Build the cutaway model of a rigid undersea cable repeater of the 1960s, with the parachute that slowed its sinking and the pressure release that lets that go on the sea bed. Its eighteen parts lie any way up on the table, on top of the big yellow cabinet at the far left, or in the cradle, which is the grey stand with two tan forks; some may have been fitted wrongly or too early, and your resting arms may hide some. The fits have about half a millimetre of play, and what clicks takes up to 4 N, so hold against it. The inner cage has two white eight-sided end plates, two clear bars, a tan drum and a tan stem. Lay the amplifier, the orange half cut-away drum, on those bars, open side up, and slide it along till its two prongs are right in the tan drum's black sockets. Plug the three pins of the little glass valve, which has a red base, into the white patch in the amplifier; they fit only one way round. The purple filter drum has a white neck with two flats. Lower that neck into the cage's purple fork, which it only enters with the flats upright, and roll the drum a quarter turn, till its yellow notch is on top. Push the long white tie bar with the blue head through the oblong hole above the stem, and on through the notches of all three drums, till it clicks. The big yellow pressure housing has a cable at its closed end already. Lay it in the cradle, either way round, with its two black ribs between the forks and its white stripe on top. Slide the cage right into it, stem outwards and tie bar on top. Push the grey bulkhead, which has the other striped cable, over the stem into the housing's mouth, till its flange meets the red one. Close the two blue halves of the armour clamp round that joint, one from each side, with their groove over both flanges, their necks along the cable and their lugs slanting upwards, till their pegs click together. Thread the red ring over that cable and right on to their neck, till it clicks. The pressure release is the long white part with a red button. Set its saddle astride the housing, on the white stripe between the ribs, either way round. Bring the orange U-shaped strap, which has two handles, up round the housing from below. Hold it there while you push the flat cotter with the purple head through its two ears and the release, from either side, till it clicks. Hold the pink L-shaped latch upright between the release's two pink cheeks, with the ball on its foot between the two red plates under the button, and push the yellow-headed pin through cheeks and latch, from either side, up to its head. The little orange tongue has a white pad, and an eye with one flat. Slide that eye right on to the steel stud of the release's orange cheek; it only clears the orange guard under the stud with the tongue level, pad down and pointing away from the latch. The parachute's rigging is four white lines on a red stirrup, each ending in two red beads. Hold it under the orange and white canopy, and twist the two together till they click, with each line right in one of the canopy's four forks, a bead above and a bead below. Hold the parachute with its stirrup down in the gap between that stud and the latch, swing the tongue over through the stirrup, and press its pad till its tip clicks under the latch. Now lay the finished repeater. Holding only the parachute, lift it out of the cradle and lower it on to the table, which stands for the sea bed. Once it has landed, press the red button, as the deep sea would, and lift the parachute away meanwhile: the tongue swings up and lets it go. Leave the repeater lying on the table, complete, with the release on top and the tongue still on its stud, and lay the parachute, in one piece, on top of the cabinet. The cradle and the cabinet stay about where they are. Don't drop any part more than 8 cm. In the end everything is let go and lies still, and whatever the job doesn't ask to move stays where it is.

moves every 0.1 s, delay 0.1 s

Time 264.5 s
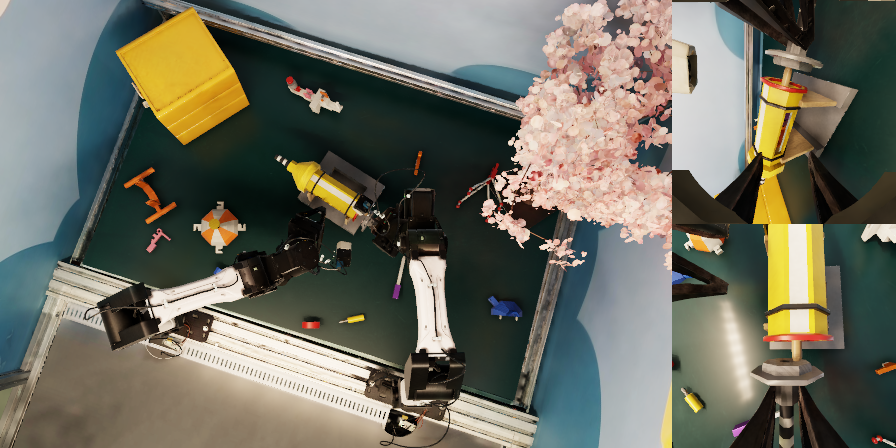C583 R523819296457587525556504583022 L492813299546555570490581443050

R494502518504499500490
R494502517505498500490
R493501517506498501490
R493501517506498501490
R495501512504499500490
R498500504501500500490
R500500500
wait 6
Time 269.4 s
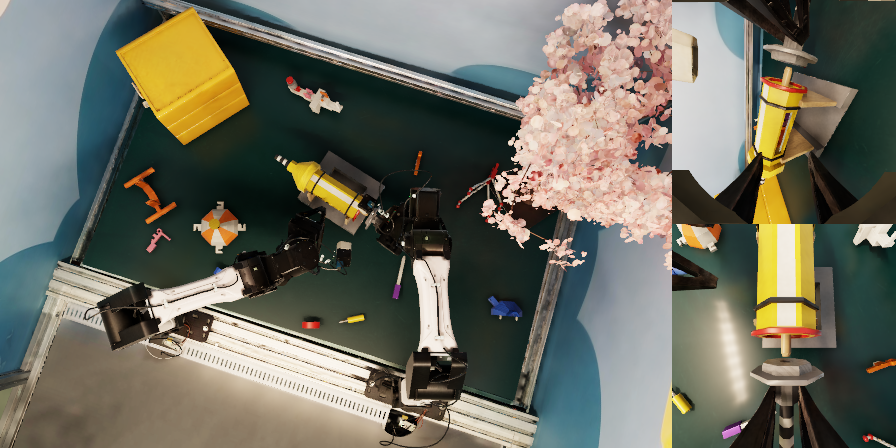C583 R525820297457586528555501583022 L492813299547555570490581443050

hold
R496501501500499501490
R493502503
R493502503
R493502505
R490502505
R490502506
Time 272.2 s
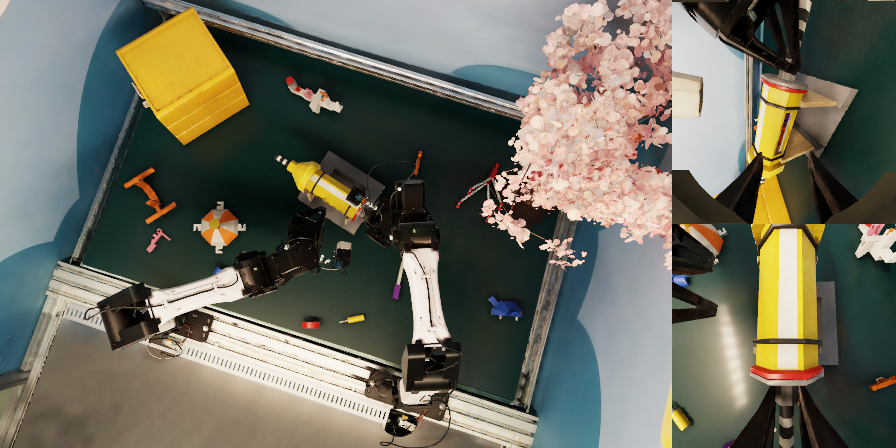C583 R519820301456585527554502584022 L492813299547555570490581443050

R494496505503498502490
R494496505503498502490
R494496505503498502490
R493496504503498502490
R494496504503498502490
R494496504503498501490
R494496504503498501490
R494496504503499502490
R494496504503499501490
R494496504503499501490
R497498503
R499499501501500500490
R500500501
R500500501500500500522
R500500501500500500522
R500500500500500500519
R505504496
R505504496
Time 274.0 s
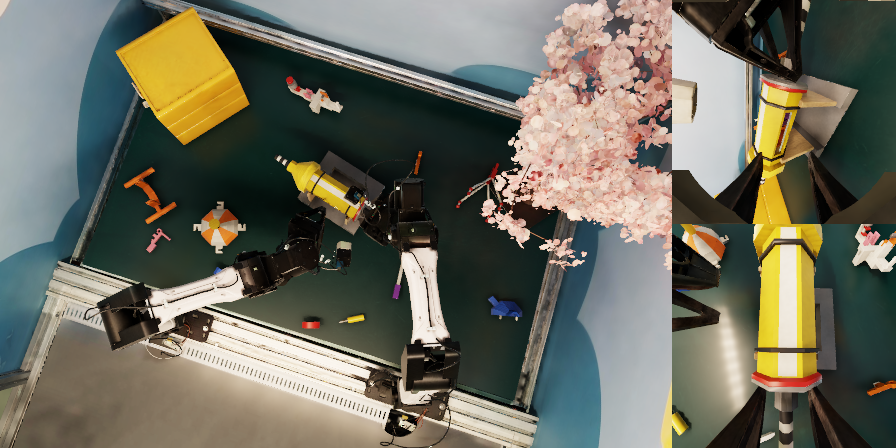C583 R517819302454584528554501584042 L492813299547555570490581443050

R505504496
R505504496
R505504496
R504504496
R504504497
R504504497
R504504496
R503504496
R502504496
R502503497
R502502497
R502502498
R502502498
R502501499
R502501499
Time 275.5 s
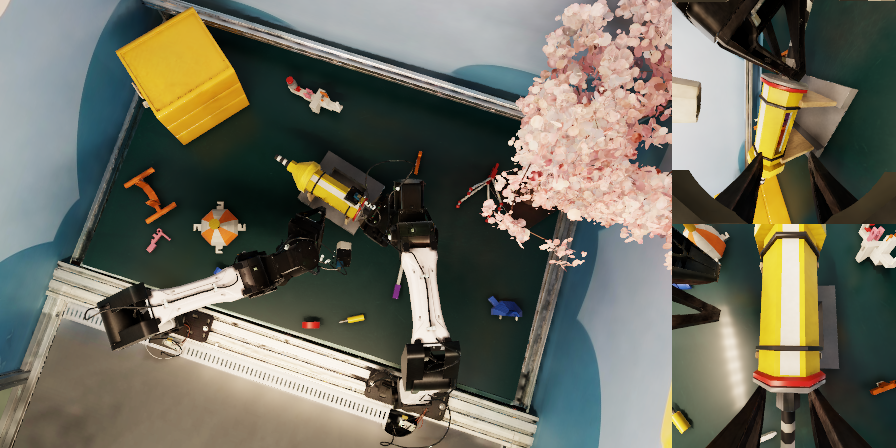C583 R517820302454585527554502584042 L492813299547555570490581443050

hold
hold
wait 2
R506490498 L487501505497498502500
R511480495 L474502510495497503500
R518470494500501498500 L461502510491496505500
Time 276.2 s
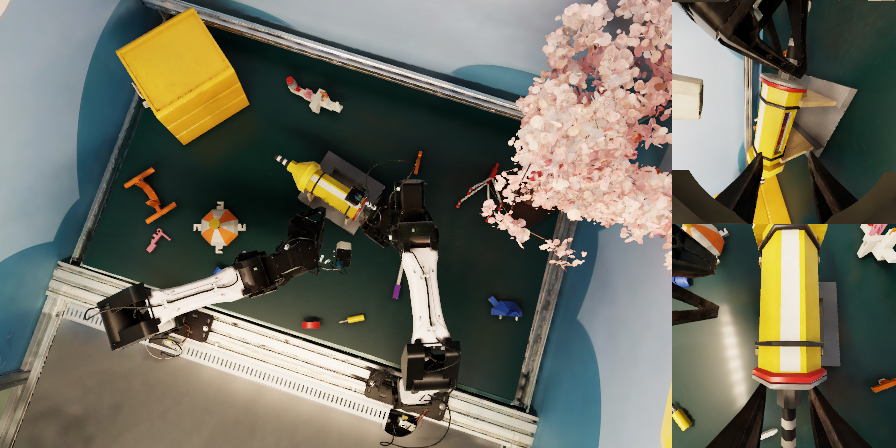C583 R519820301455586526554503584042 L492813299546556569489581442050

R523459497501502495500 L452504510489495506500
R523456498501502494500 L454508504488497507500
R527461493499503492500 L454515497487497508494
R531469488496504490500 L452519493485497509494
R535475485494505488500 L449520492484497509500
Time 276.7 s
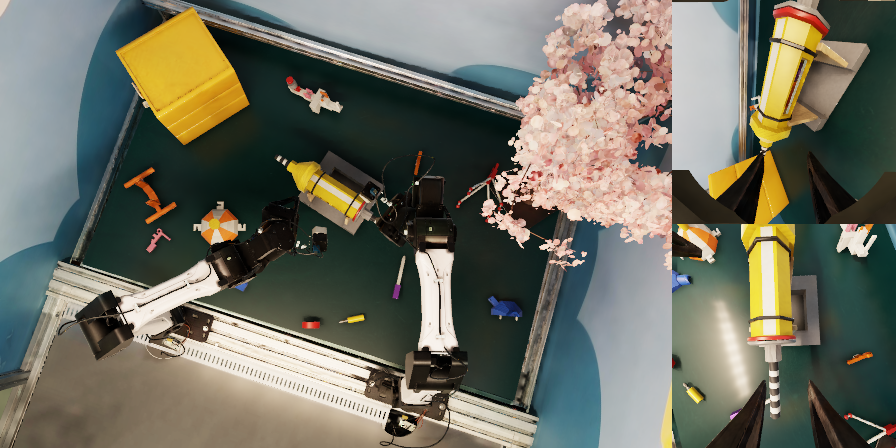C583 R528809301462589527559501581042 L476810304539563567491575434046

R525482488495503491500 L462516492487498507500
R526494487494503490500 L463516488487498506500
R529505485492504489500 L461517484485498506500
R536508485492505488500 L453518483483496506500
R529506490494503490500 L463514487487496505500
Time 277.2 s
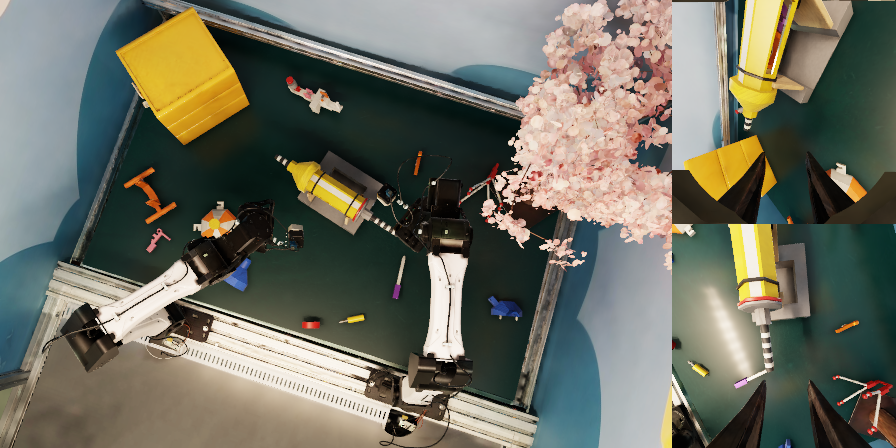C583 R540805296475594522564499577042 L461812303532573560491565424044

R529508490494503490496 L465516481486497505494
R530511488493503489500 L463518476484497505494
R536515485491504488500 L455519473482495505500
R528513487492503491500 L464515479486496504500
R529514484491502490500 L467516474484496503500
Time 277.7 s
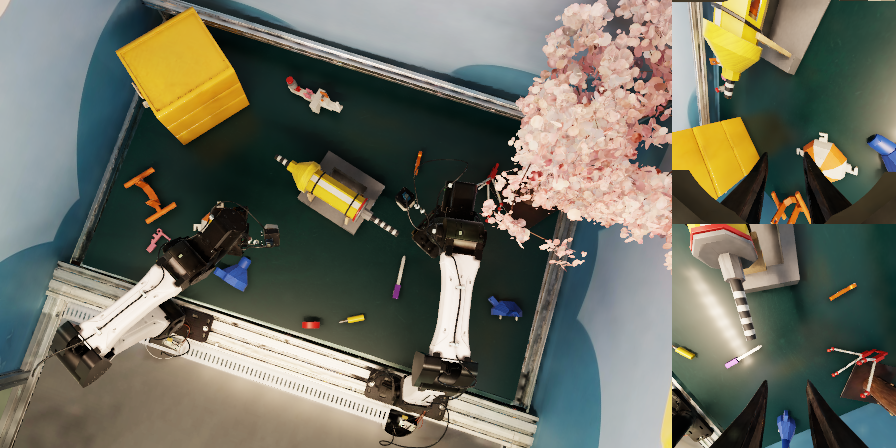C583 R553807292488598517569496572039 L446813299526581552496555417039

R530515482490502490500 L466518470482496503500
R535517478489503488500 L460519466480494503500
R539516475488503487500 L460520465479493502495
R539514472487503487500 L465522463478493501495
R537511473487502487500 L469524464478493501500
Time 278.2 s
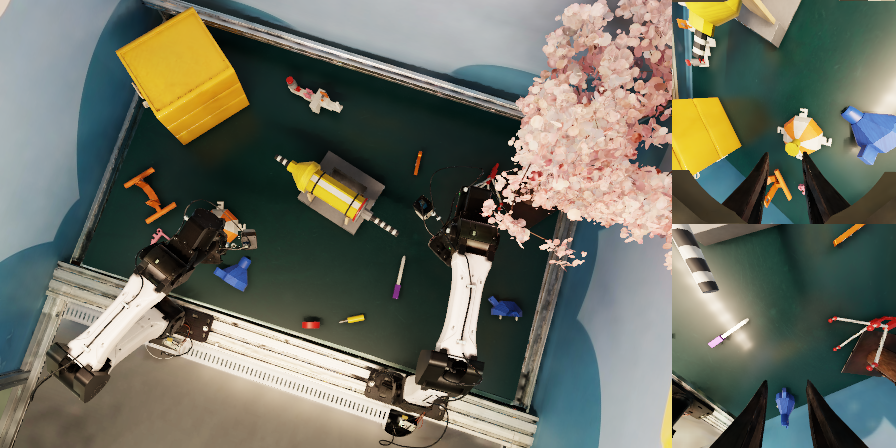C583 R566813285502600506573494568039 L434816292522588542504542409036

R537510470486502488495 L474525465478493500500
R536510468485502488495 L477524467478493498500
R534510468485502489500 L481523469479493497500
R533513467484501489500 L485521469479493496500
R533515467483501489500 L488520470480493495500
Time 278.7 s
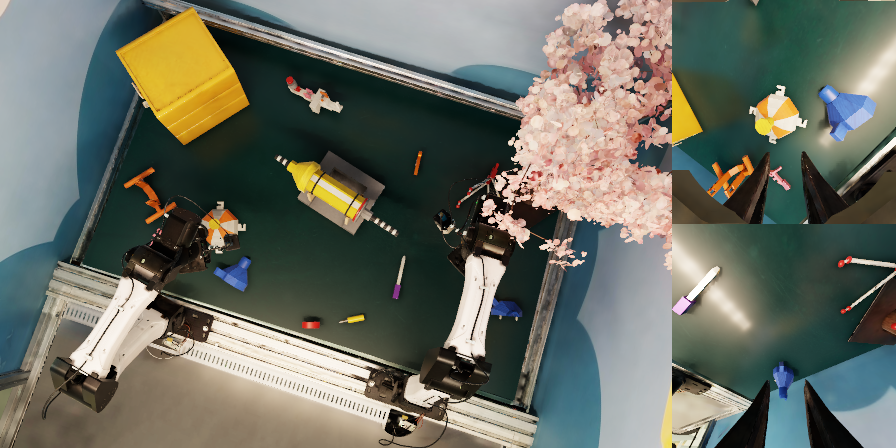C583 R580816274516598492576493565035 L424822284520594526517523404035

R532517467483500489500 L490518471481493495500
R529523470484500490500 L491518472481493494500
R527528473486499491500 L493516472481493492500
R525531478488499492500 L495516473481493492500
R523533480489499492500 L497515473482493491500
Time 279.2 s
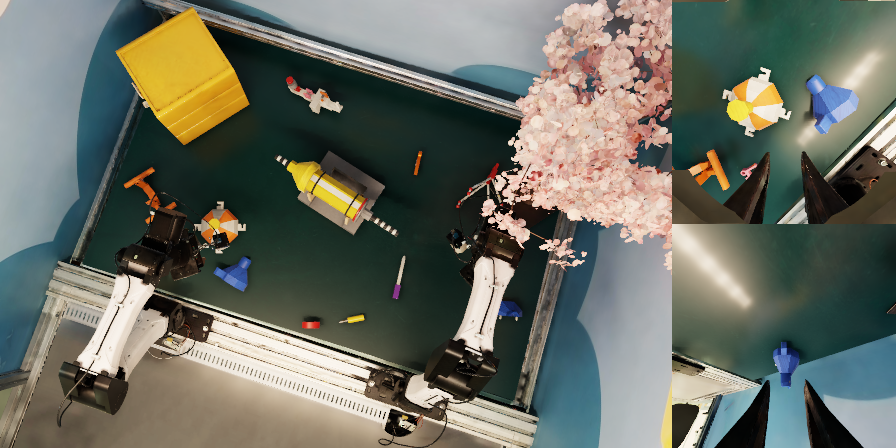C583 R590825262525593473578497563035 L419827279524596513531506405035

R521533482490499493500 L500514474482493491500
R518530484492498493500 L501512475483494491500
R515524488494498494500 L502509478485496492500
R511513494496498495500 L503510477484493489500
R508505500498498497500 L503511475482490487500
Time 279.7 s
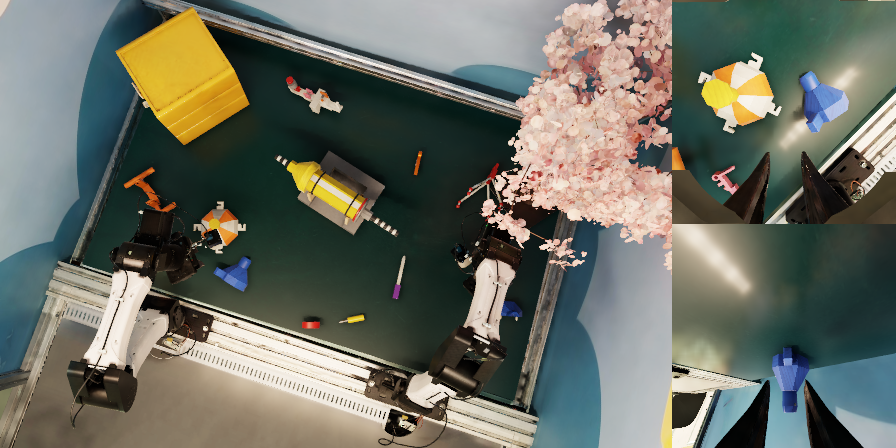C583 R596836254530588464578499562035 L417831275530595505540492409035

R505501501498498498500 L504512474481487484500
R503500499497498499500 L507510475481487482500
R503500498497498499500 L510507477482486481500
R502500498497498499500 L512504478483486480500
R502500498497499499500 L513502480484485479500
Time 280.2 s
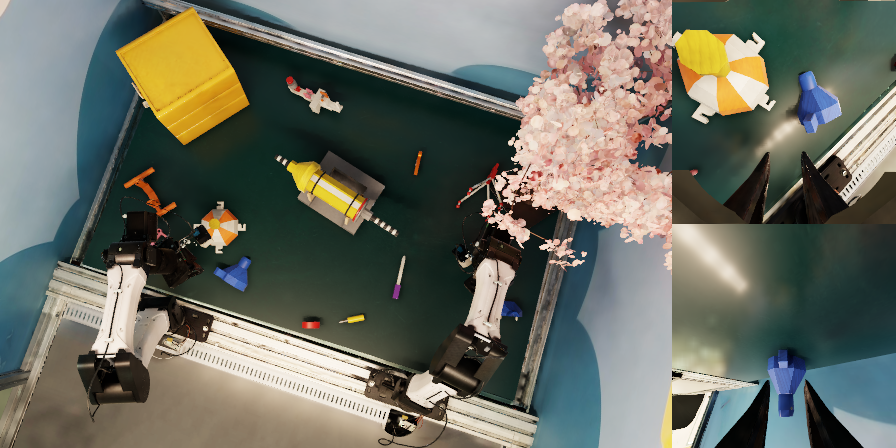C583 R597838255532588464578498563035 L416836271545589498556471422034

R501499498 L514499481485485478500
L515497483486484477500
R500498499 L516495485487484477500
R499498500 L516493488489483477500
R499498500 L517491490490483476500
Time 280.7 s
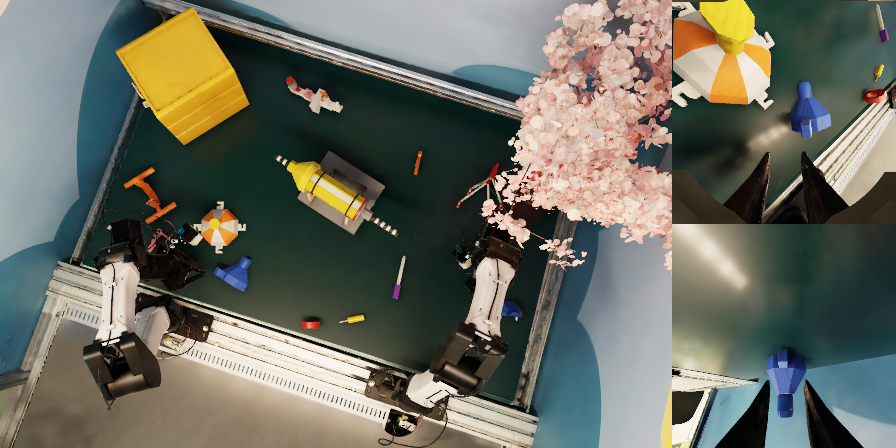C583 R598838254533587462577498564035 L417838269562579501564451441034

R499498501 L516489492491482476500
R500498501 L516488493491482476500
L515488493493488480500
L515488493494494485500
L514489492496497488500
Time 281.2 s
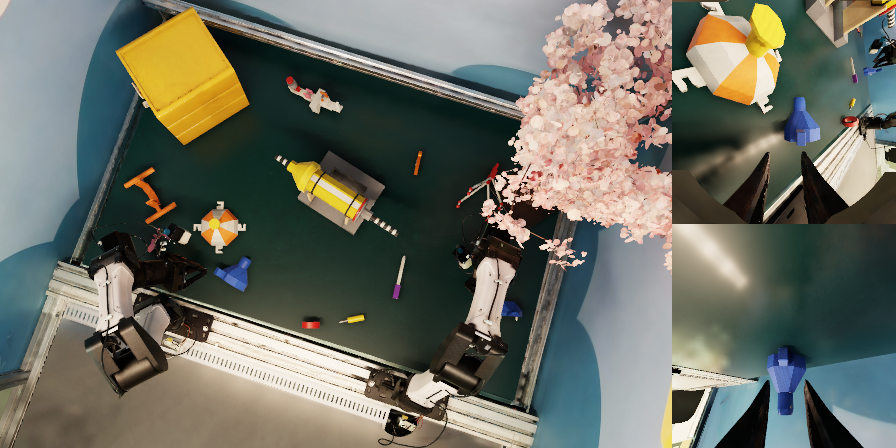C583 R598837254533586462577499564035 L418837270573567512565437458034

L512490492496498490500
L511491491495498491500
L511492491495499492500
L509493491495499493500
L507495493496499495500
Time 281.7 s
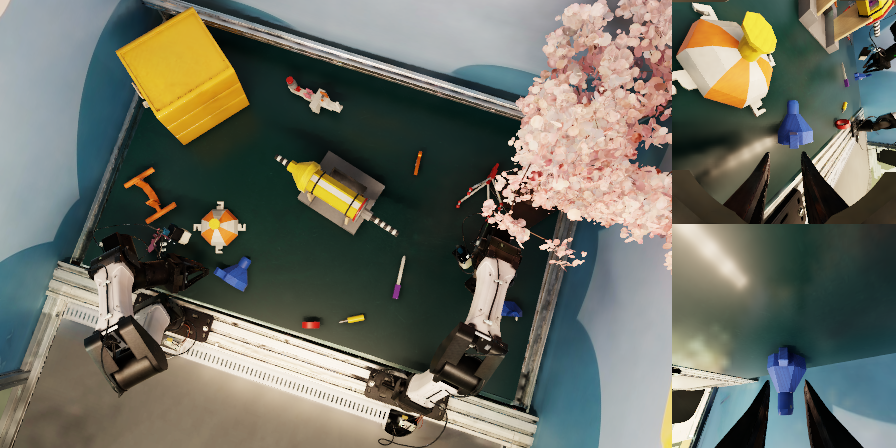C583 R598837254533586462577499564035 L420836269577563513562433459034

L504496495497500497500
L502498497
hold
hold
hold
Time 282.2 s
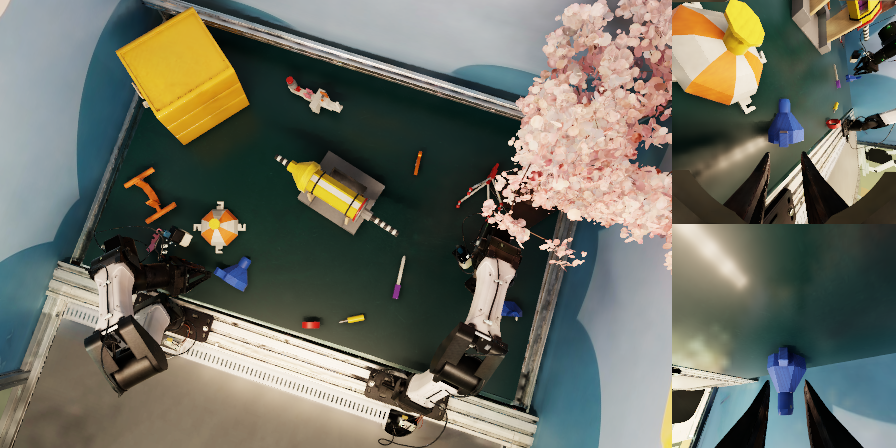C583 R598837254533586462577499564035 L422834267579560511559429462034

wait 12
R501508498500499501500
R502514495
R503519493499499502500
R502517492
R503516494
R502516494
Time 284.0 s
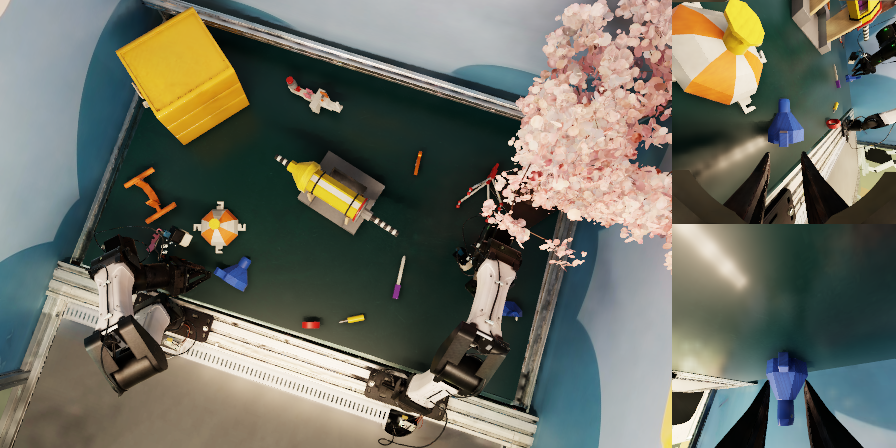C583 R599840253533587463577498564035 L422834267579560511559429462034

R502518492
R502516493
R502516493
R502517493
R501518492498499502500
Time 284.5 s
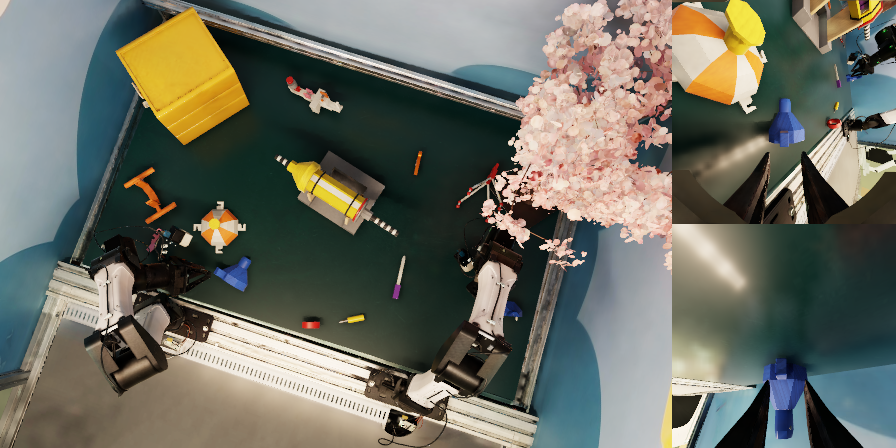C583 R600842252533587463577498564035 L422835267579560511559429462034

R501516493497499501500
R500513494
R500511495
R499510494498499501500
R499509494497499501500
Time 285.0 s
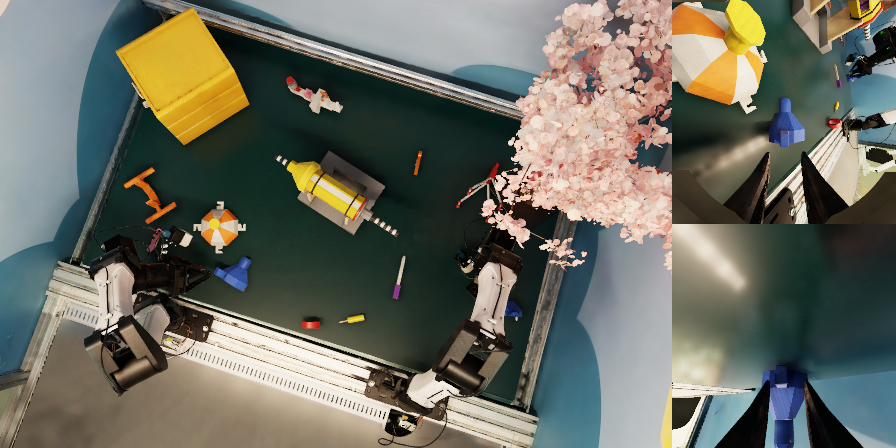C583 R600844252533587463577498564035 L422835267579560511559429462034

R499509493497499502500
R500507495
R501504496
R501502498
hold
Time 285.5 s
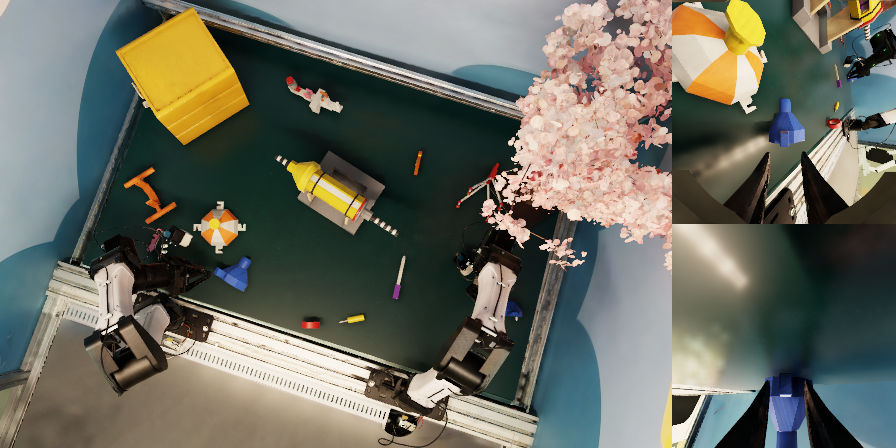C583 R600847250532587462576500564035 L422835268579560511559429462034

hold
R500500500500500500465
R500500499500500500465
R500500500500500500487
R500500500500500500489
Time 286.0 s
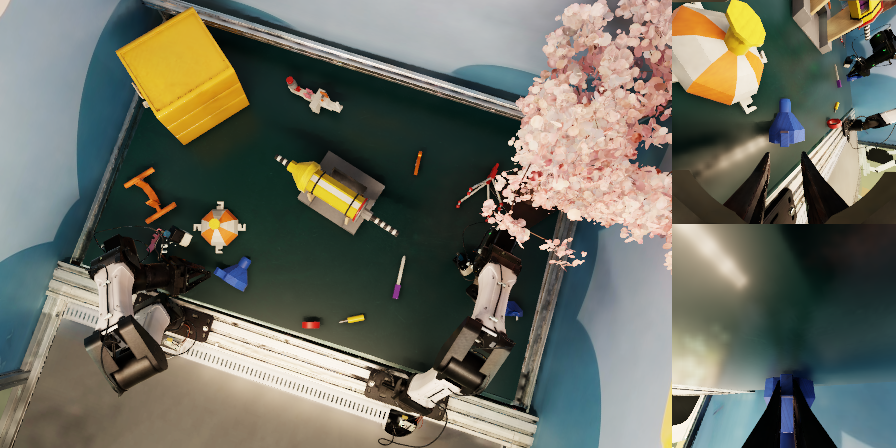C583 R600847250532587462576500565011 L422835268579560511559429462034

R499500500500500500489
R499500500500500500489
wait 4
L506506500
L512510499499501500500
L512510499
L513510499
L512509501499496498500
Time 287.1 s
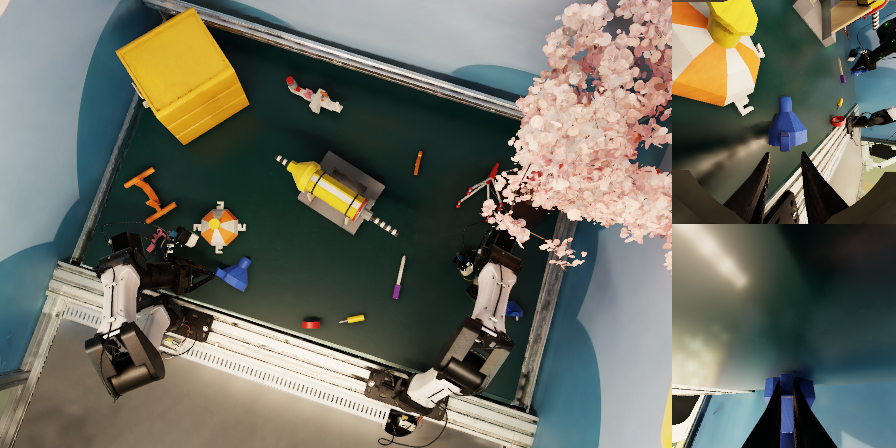C583 R600847250532587462576500565012 L424837267578563508560431460034

L513509501500497497500
L512507501500497497500
L511506503500497497500
L509504503500497497500
L509504502500497496500
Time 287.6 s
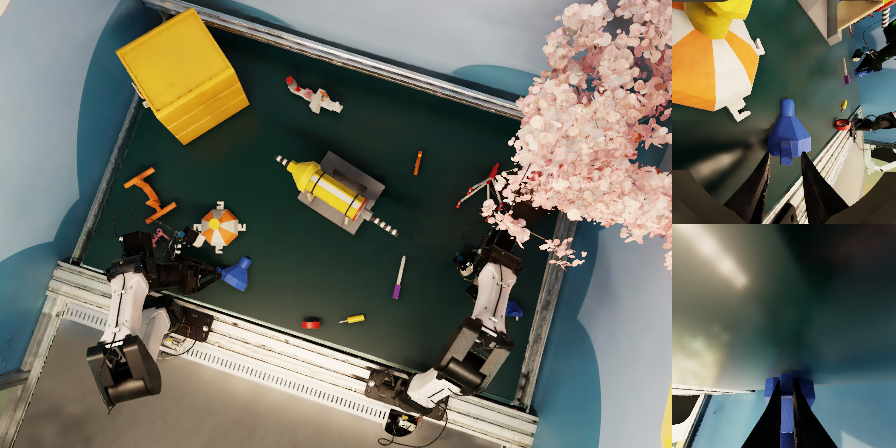C583 R600847250532587462576500565012 L427840267577564508561431461034

L509505502500497496500
L509505500500498496500
L507503501501499497500
L505501501501499497500
L504501500501499497500
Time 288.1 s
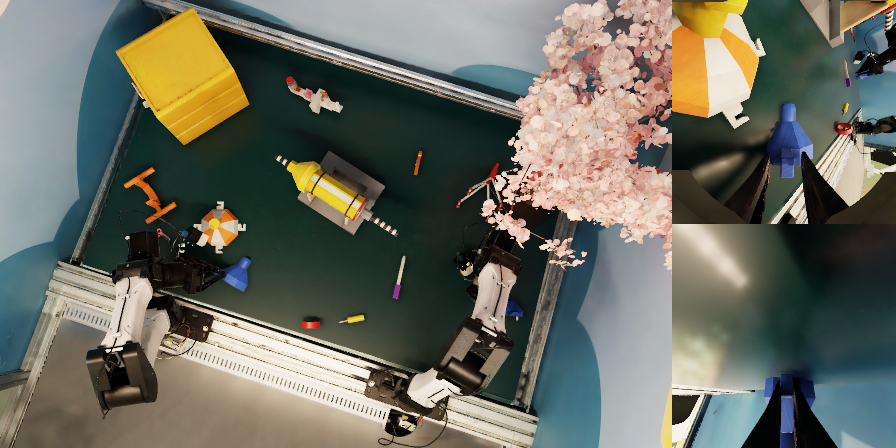C583 R600847250532587462576500565012 L429841268577563509562431462034

L503501499501499497500
L503501498501500497500
L503500498
L502499499
hold
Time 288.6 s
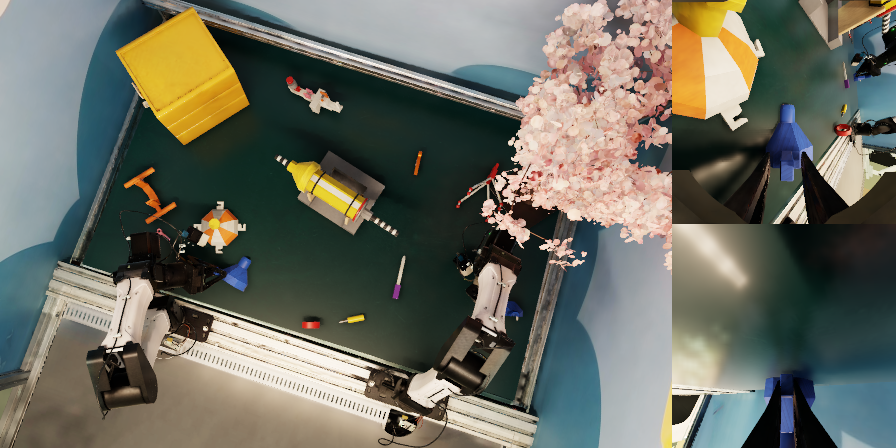C583 R600847250532587462576500565012 L429842268578562510561430463034

hold
hold
L500501499500500500465
L500501500500500500465
L500501500500500500487
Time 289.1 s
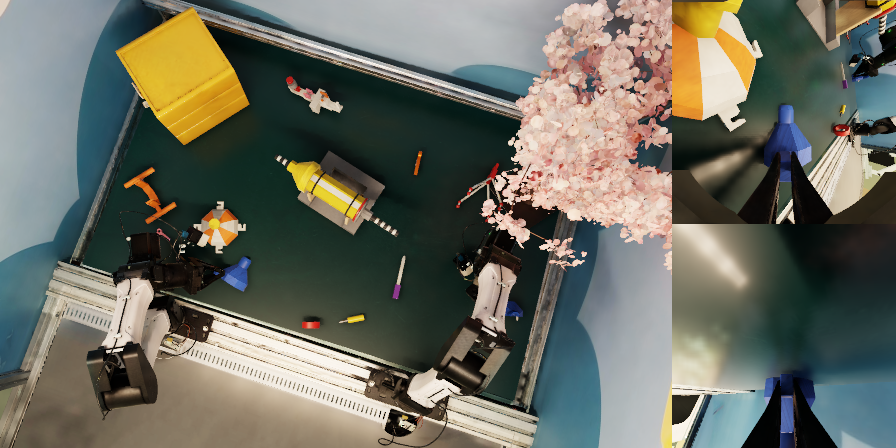C583 R600847250532587462576500565012 L430841268579561510560429462012

L499501500500500501489
L499500500500500501489
L499500500500500501489
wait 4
R499488501 L500489501
R498477503501499500490 L500477502501501501490
R486471510504500503490 L500472505504505503490
R477467520508501505490 L501473508506509505490
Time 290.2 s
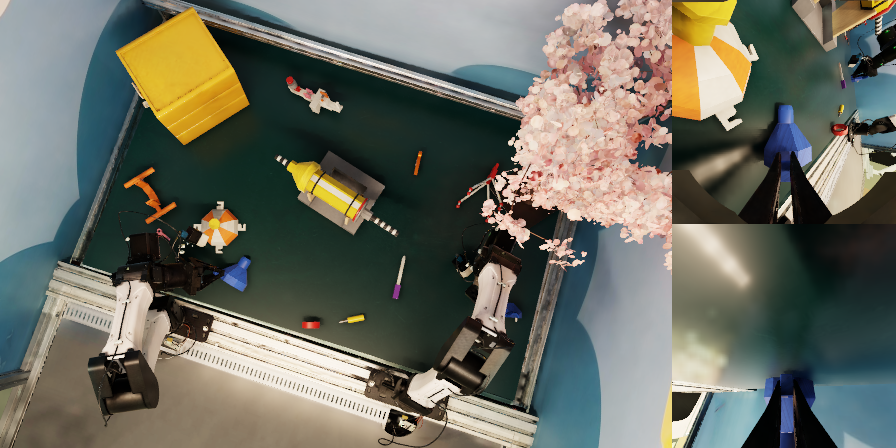C583 R599846249530587460576503565012 L430838268578561511560431460012

R475468525510501504490 L501482505506511506490
R469471526511502506490 L501489504506511506490
R466475523510503508490 L501491506507511507490
R462475524510504509490 L501491509509511507490
R473478520509504506490 L500492509508508506490
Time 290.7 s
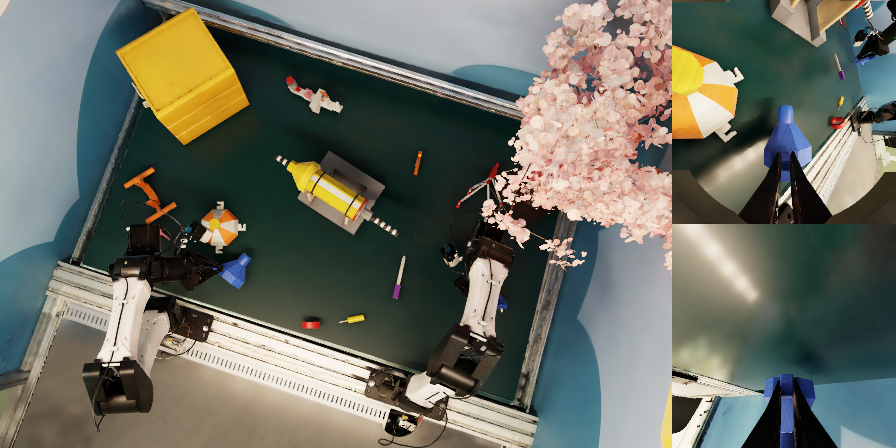C583 R588839256521592467576506564012 L431832270575565506558439446012

R473478522509504507490 L501492511508508505490
R471478525510505509490 L502492512509509506490
R467476530511505511490 L503490514511511506490
R464478535511505514490 L504488517513512507490
R464480537510506516490 L505487518515513507490
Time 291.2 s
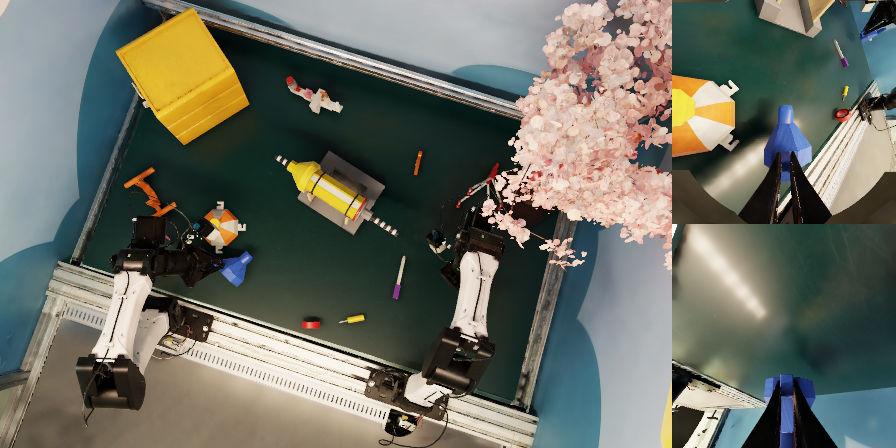C583 R576834265509596475578509562012 L432830273572570502554447435012

R468485534508505516490 L505487518514512506490
R468489535506505518490 L506487518515512506490
R468491536506505519490 L508487519515512506490
R472490534506505517490 L508488519515511505490
R471488536507504518490 L509486521516511505490
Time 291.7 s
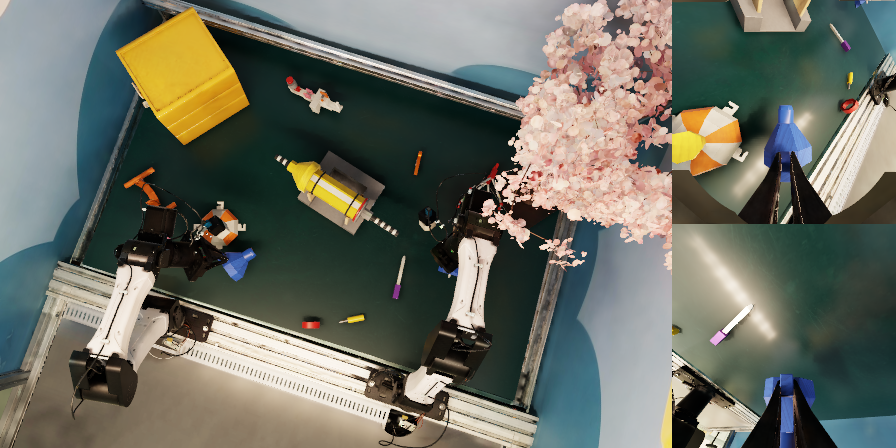C583 R565830277489598484579519559012 L435826276567575500545460420012

R470487538507504519490 L510486522517512505490
R473488535507504517490 L510486520516511505490
R471487536507504519490 L513485522517511504490
R468485536507504521490 L515485522518512504490
R472486533506503518490 L514486521516510503490
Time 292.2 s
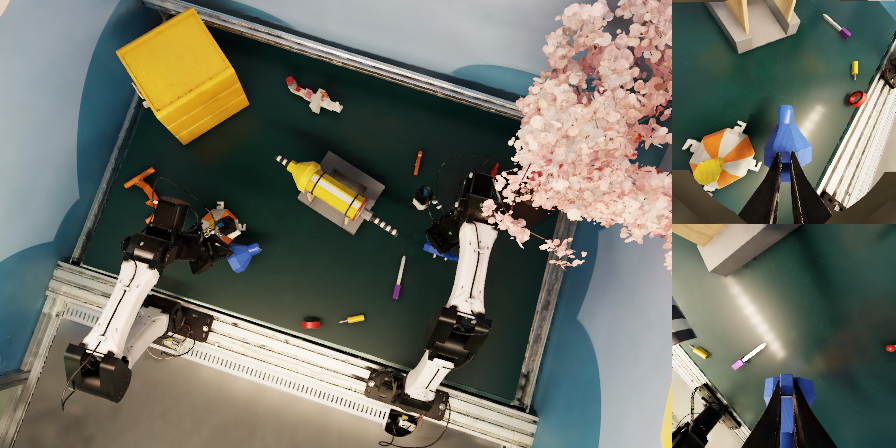C583 R557827289469595492577530557012 L439822280562578501533475409012

R470485534506503520490 L516485522517511503490
R467482534506503522490 L519484523519512503490
R472484530506503518490 L517485521517510502490
R470482530507503520490 L520484522519511502490
R467479531507503523490 L524483523520511502490
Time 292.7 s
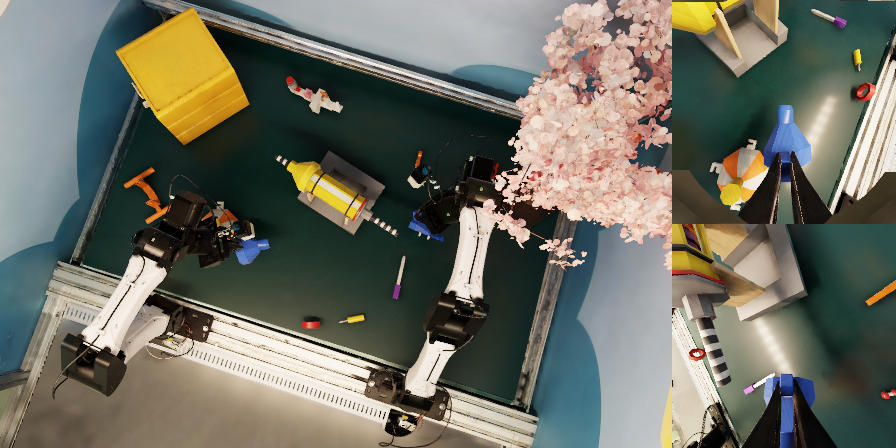C583 R548824301450586500571542556012 L444819283559581503518490402012

R474481527506502519490 L521485521517509501490
R472480528506502521490 L525484522519510500490
R469477527506502523490 L528484523520511500490
R467473534510502526490 L536483523523514499490
R466471537512502528490 L542482523525515498490
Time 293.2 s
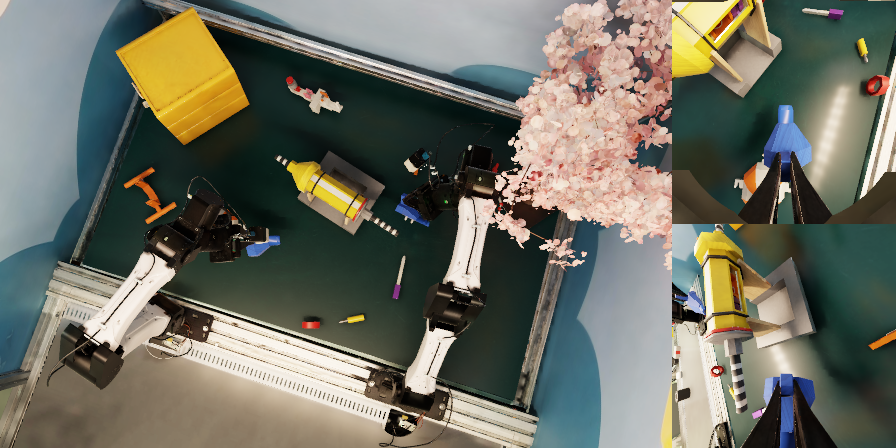C583 R540819311432573507563553557012 L452817286557582506502506400012

R466469531509502530490 L544483522526514497490
R467467524506502531490 L547484521527514496490
R469471516504501529490 L550483519527514495490
R470474512504500526490 L552481518528514494490
R474484503505500519490 L555479515527513492490
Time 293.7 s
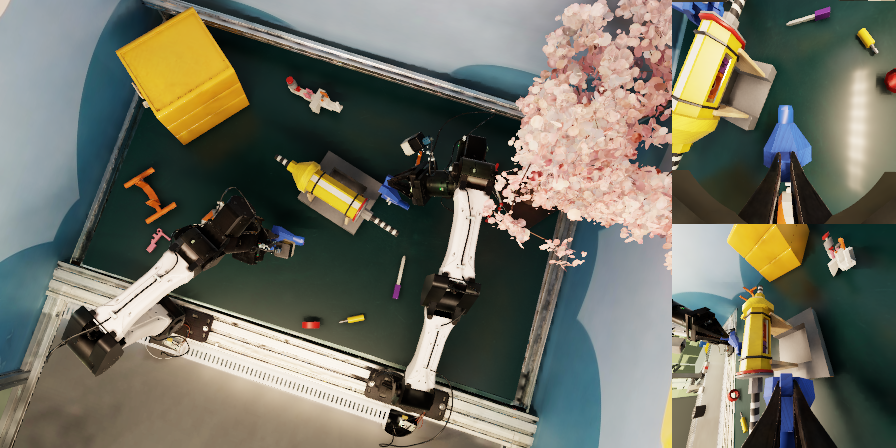C583 R530812320414549513547566559012 L467817286558581511479528406012

R478495496505500512490 L556477512527512491490
R485492496507500507490 L544477513522508491490
R492474506514500504490 L544475511521507490490
R494466510515500503490 L546474507521507489490
R494469508512500503490 L543475507519506489490
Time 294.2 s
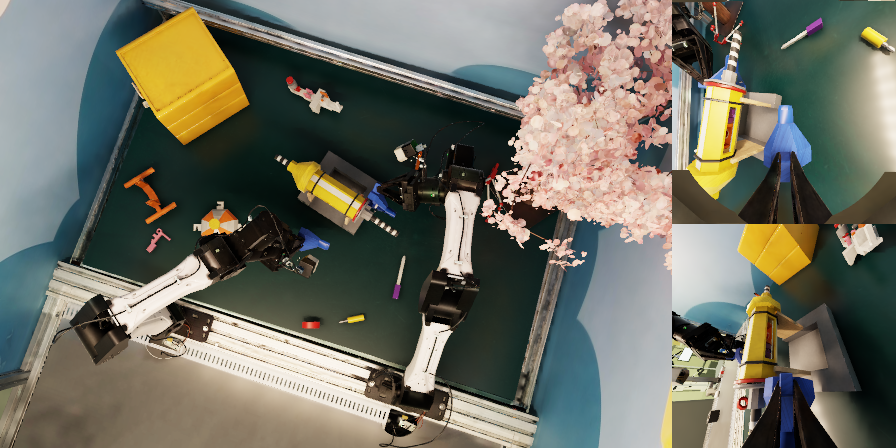C583 R525818317409540511539574554012 L482816285563576517464548420012

R494472506511500503490 L545475502519507489490
R494473505510500503490 L542474503518506489490
R494473504509499503490 L539474503516505489490
R495476504508499502490 L537475504514504489490
R497483503506499501490 L534477508513502489490
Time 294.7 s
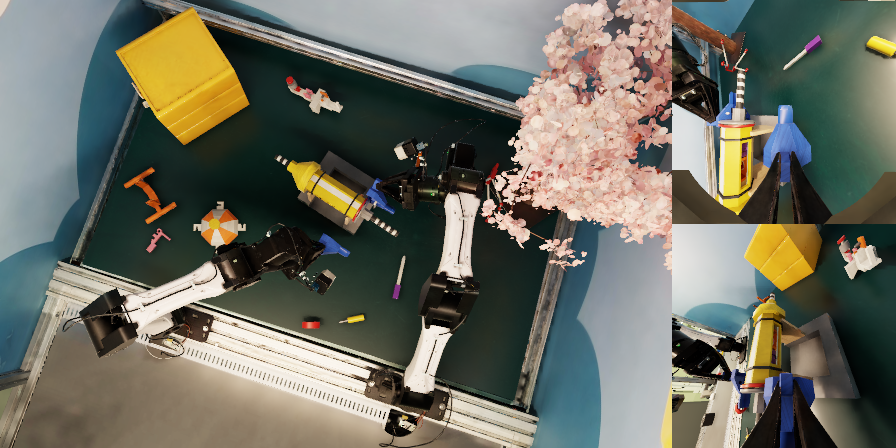C583 R524814318408538514538572558012 L493814280568570520457561433012

R499491502503500501490 L532478509511501489490
R501496501 L527480512509500490490
L523480515508499490490
L521480517507499491490
L520481518506498491490
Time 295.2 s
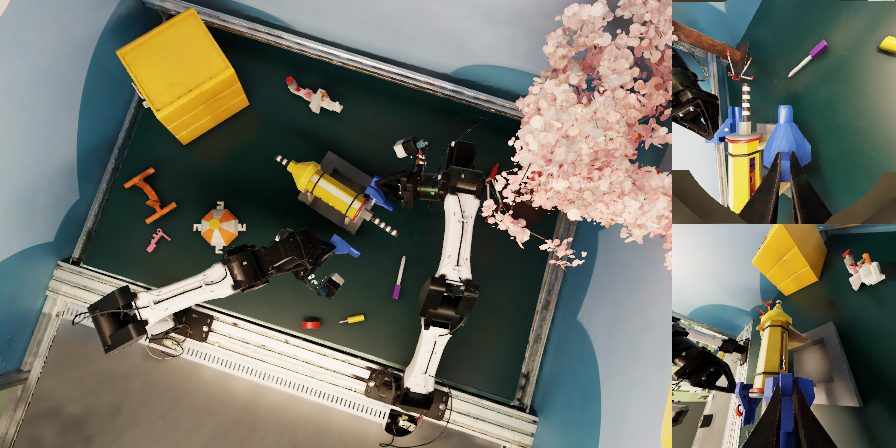C583 R523810318408536515537570561012 L499815280571567521456566439012

L520482518505498492490
L519483518505498492490
L516482516505498492490
L515481514504498492490
L514481512504498492490
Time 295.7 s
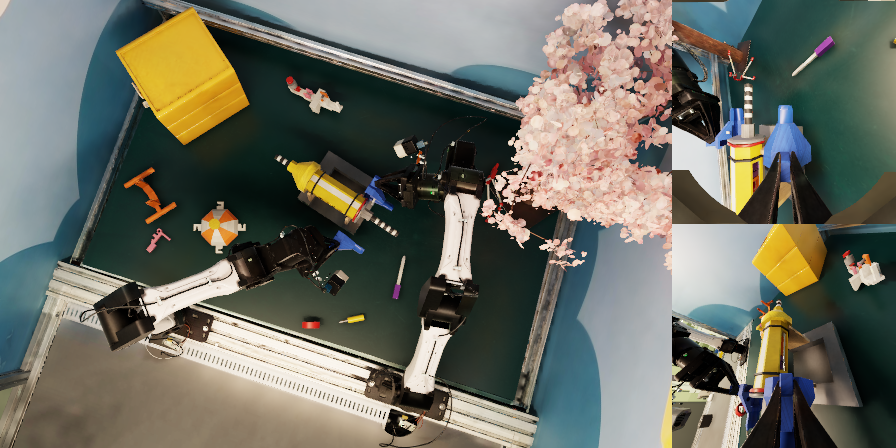C583 R523810319408536515537570561012 L501815282571567522456567440012

L514481511504498492490
L513481511504498492490
L513482511504498492490
L512483510503498493490
L508488508503499495490
L504493505501499497490
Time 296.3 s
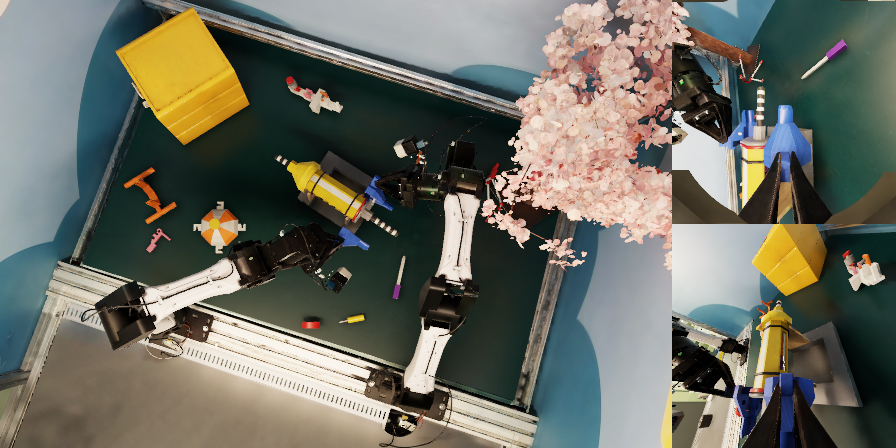C583 R523810319408536515537570561012 L504812285574562524460570442012

L501498502
hold
hold
hold
hold
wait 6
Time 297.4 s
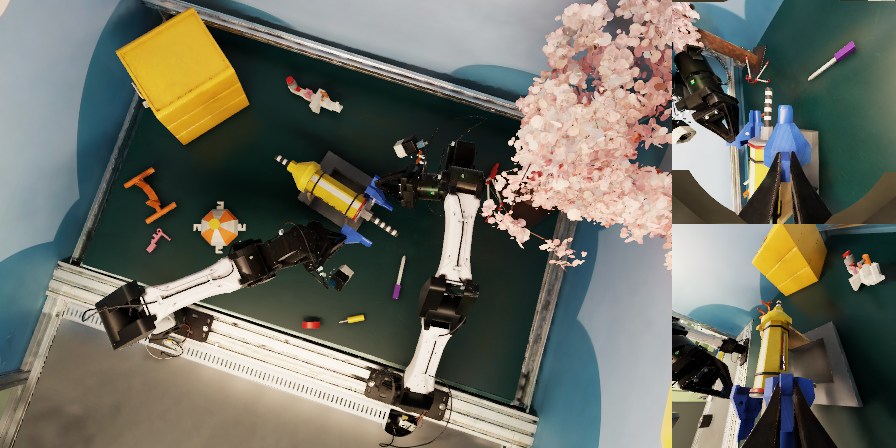C583 R523810319408536515537570561012 L504810286575561525462572442012

hold
R501501498500501500490
R502502496500503500490
R502503493499503501490
R501503492499504501490
R502502496499503501490
R502502498499503501490
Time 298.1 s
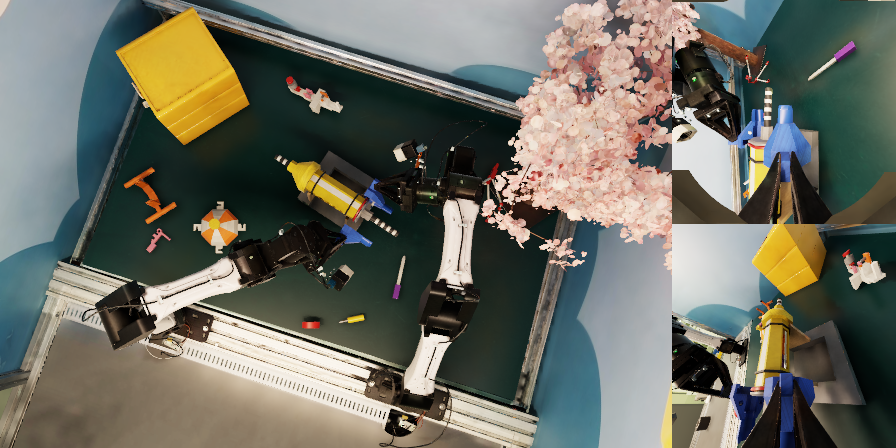C583 R523810317408536517538569562012 L504810286575561525462572442012

R501504499498502501490
R501505498497501501490
R501503498497501501490
R501502498497501501490
R501502498
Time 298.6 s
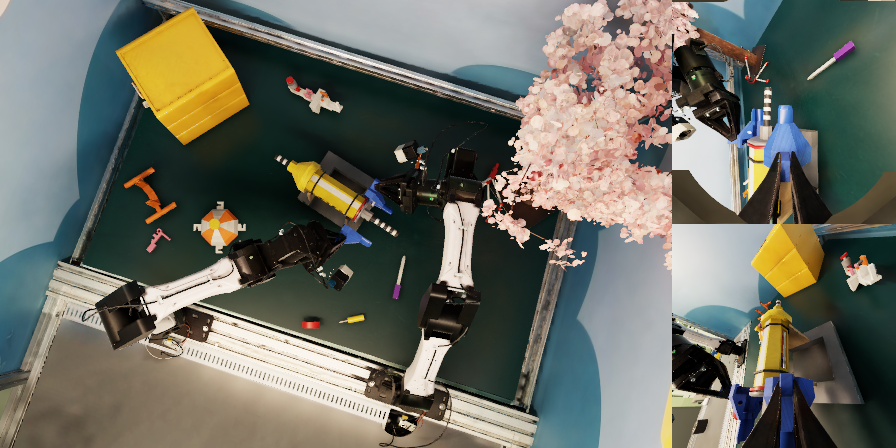C583 R523811317408535518539569561012 L504811286575561525462571442012

R501502498
R501501498
hold
hold
hold
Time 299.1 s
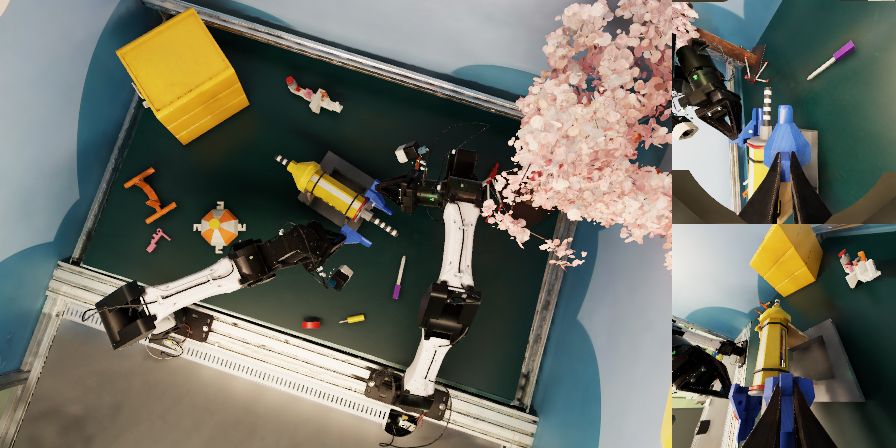C583 R523811316408535518539570560012 L504811286575561525462571442012

hold
R497499497
R495498496
R494498497501499500490
R495498500
R496499502
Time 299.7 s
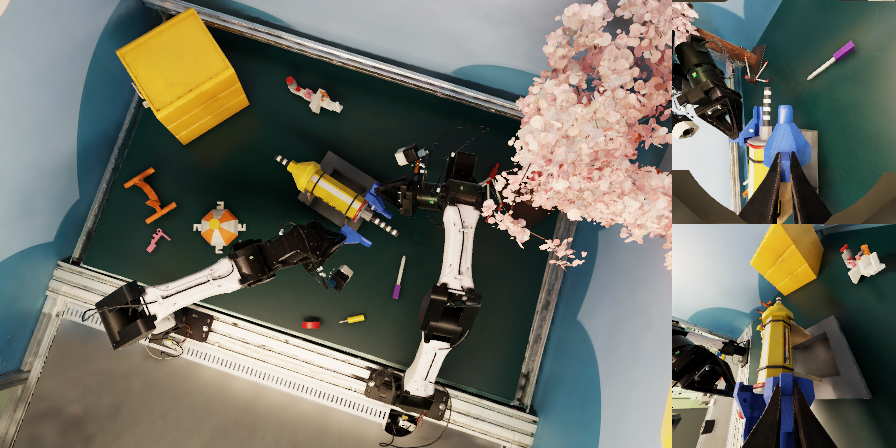C583 R523811315408535518539572558012 L504811286575561525462571442012

R497500502
R497500502
R497500502
R497500502
R497500502
R497500501
R497500501
